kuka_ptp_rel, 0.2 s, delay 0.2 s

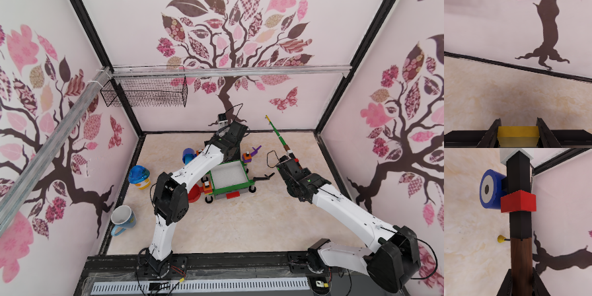R joints 29 70 53 -47 49 -10, 287 -294 196, 61 -54 -58, 14 -65 74, 20. L joints -40 118 112 -37 -43 -33, 487 49 248, 85 19 -50, 22 -98 0, 36. Camera -125 60 888, 64 -1 -77, -3 -100 -1

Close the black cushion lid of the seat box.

R: GRIP(0.0)
L: PTP_REL {A1 -2.16, A2 -2.96, A3 -2.95, A4 -1.64, A5 -1.48, A6 -2.19}
L: GRIP(33.0)
